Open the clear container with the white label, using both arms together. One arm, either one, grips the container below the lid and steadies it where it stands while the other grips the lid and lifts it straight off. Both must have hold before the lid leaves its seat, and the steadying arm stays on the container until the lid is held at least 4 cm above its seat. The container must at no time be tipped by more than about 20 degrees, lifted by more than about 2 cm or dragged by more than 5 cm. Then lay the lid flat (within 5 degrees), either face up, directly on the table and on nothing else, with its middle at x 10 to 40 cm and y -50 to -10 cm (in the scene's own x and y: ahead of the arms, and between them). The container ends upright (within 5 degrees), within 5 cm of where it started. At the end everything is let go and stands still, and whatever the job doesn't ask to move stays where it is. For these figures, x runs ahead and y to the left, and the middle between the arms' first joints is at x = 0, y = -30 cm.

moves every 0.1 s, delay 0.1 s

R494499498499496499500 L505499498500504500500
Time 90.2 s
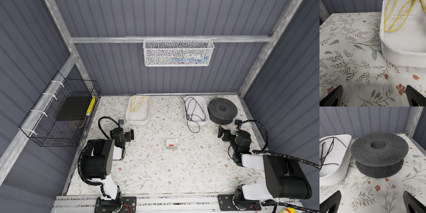C551 R600704373503534594599508493093 L438719378490547588600505508094

R488497497499493499500 L509497496500507499500
R479494495498487498500 L516494493501513499500
R471489493499483497500 L522490491502518499500
R461488492498477496500 L527484491503523499500
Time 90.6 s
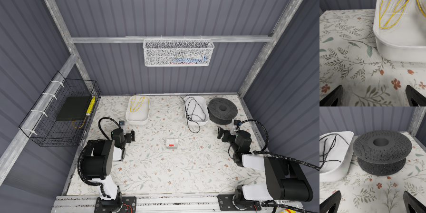C551 R598704371498537593600507500093 L442720375498549587600503500094

R455489491497474496500 L531481491504526498500
R452489490496472496500 L534482489504529498500
R451487490497471496500 L536485486503530498500
R451487490497470496500 L537487484503531498500
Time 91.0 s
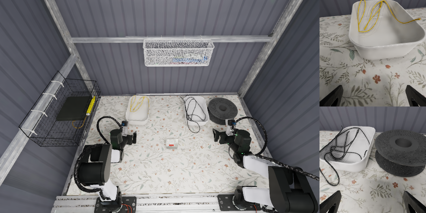C551 R586701368477541588597503523093 L450716373521547586597500476094

R451489489496470496500 L538488483503531498500
R451490487496470496500 L538488483504532498500
R451490486497470496500 L538488483504532498500
R451490485497470496500 L537486484505532498500
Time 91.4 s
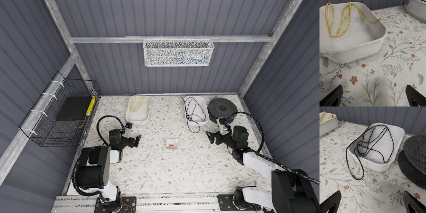C551 R572700365456546577587501549093 L460715368545546576587497451094

R452491484497470496500 L537484486506532497500
R452494484496470496500 L537483488506532497500
R453499483495470496500 L537486486506532497500
R454502482495470496500 L538492484504532497500
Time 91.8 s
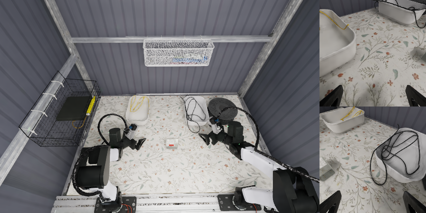C551 R559697363440550562571498571093 L469712365565542563571497429094

R454502481495470496500 L538498481502532497500
R454503480496470496500 L539501480502533497500
R454503480496470496500 L538502479502533496500
R455506480496470497500 L538504479502532496500
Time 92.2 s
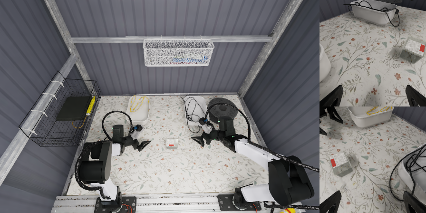C551 R545699359428556541548497587093 L480713361581540543548497412094

R456508480496471497500 L538506478502532496500
R469506483496478498500 L528502482501524496500
R473507484496480499500 L524503483501521495500
R475506485496482499500 L522503484500519495500
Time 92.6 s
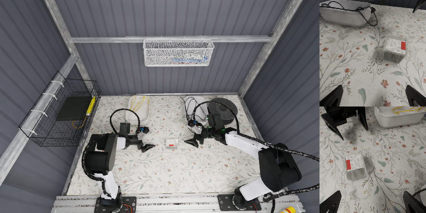C551 R535702356424561524528498596093 L489716358589539523526498403094

R476505487497484500500 L520503487500517495500
R478506487496486500500 L519503488500516495500
R482505488496488500500 L516501488500514495500
R483504490497489501500 L515501490499512495500
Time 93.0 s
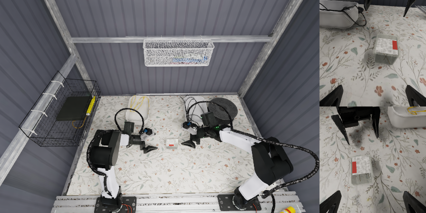C551 R529705355424563514516498599093 L494719356592538512513499401094

R486502490497490501500 L513500490499510496500
R487502490496491502500 L511499491499509495500
R488501492496492502500 L510499493499508495500
R487502491496492502500 L510500494498508495500
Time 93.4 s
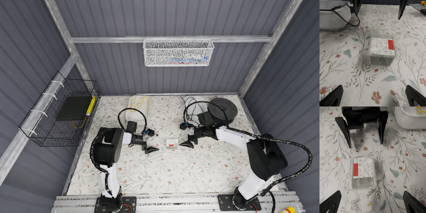C551 R527707355424564509510498599093 L496721355592538506507499400094

R489501491496493502500 L509498493498507495500
R489500491496493502500 L509498493498507495500
R490500491496494502500 L509497493498506495500
R491499492496495502500 L508497494498506495500
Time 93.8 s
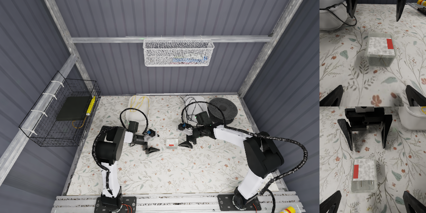C551 R525709355424564507507497600093 L498722355592538503503500400094

R492499491496495502500 L506495494498505496500
R493498492496496502500 L505494495498504495500
R494497492496496502500 L504494495497504495500
R494497492496496502500 L504494494497503495500
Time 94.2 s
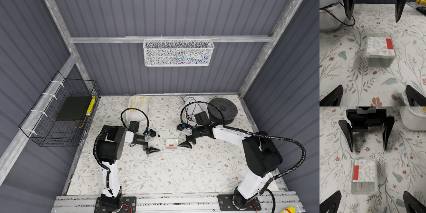C551 R524709355424565506506497600093 L499723354592538502502500400094

R494497492496496502500 L504494494497503495500
R494497492496497502500 L504494494497503496500
R494497492496497502500 L504494494497503496500
R494497492496497502500 L504494494497503496500
R495497492496497502500 L504494494497503496500
R495497492496497502500 L504494494497503496500
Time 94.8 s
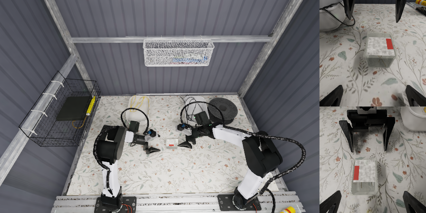C551 R524709355424565506505497600093 L499723354593538501502499400094

R495497492496497502500 L504494495498503496500
R495497492496497502500 L503496497499502497500
R495497492496497502500 L501497499
R495497493496497502500
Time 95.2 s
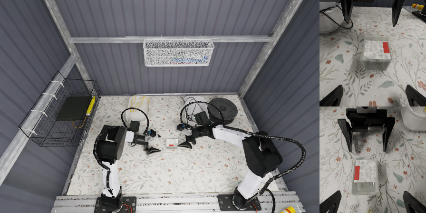C551 R524709354424564504504498600093 L500721353593536499500497400094

R496498495497498502500
R498500497
R499501498
R500501498
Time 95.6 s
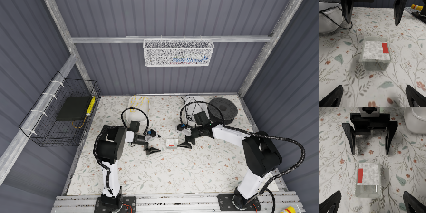C551 R523708353423563502503500600093 L500721353594535499500497400094

hold
hold
hold
hold
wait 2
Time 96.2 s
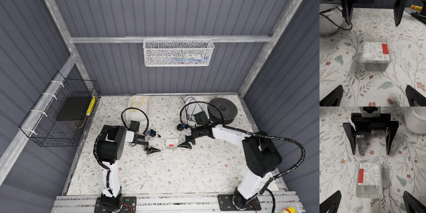C551 R523708353422563502503500600093 L500721353594535498499497400094

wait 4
R496503500 L505502499500501500500
R492506499 L509503498
R487509498 L514504497500502500500
R484510499 L518504497
R484511501 L518504498
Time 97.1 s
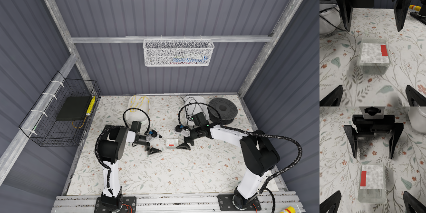C551 R520710351422563499501503600093 L503722352594534496496498400094

R487512502502503500500 L516505499
R491511504502504499500 L511506500
R495512504502504498500 L509507500
R498512505503504498500 L507507500499497502500
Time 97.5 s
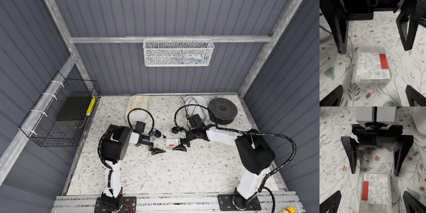C551 R515712350421562498500503600093 L508721352594532494495498400094

R499514505503504498500 L507508500500497502500
R499514505502504498500 L507509500500497503500
R499514505502503498500 L506509500500497503500
R500512505502503498500 L505508501500497504500
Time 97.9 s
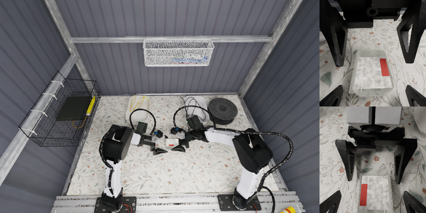C551 R514715350421562499501503600093 L511721351595531494494498400094

R500510504503503498500 L503508501500497504500
R501507504503503498500 L501508501500497504500
R501506503503503498500 L499508502500497503500
R502506503502503498500 L499507503501496503500
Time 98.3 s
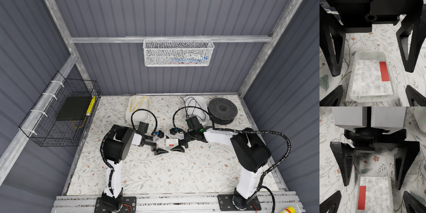C551 R513716351421561499501503600093 L512722351595532493494497400094

R503506503502503498500 L499507502501497503500
R503506503502503497500 L499506502501497503500
R503507503502503497500 L498507501500497503500
R503507503502503497500 L498507501500497504500
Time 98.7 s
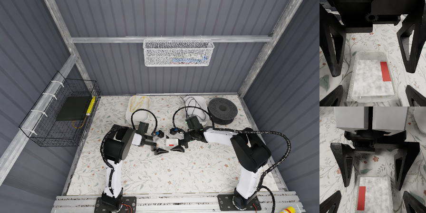C551 R513716351421561499501502600093 L512722351595532493494497400094

R503506503502503498500 L499507501500497504500
R503506503502503498500 L498507501500497503500
R503506503502503498500 L498507501500497503500
R503506503502503498500 L498507501500497503500
R503506503502503498500 L498507501500497503500
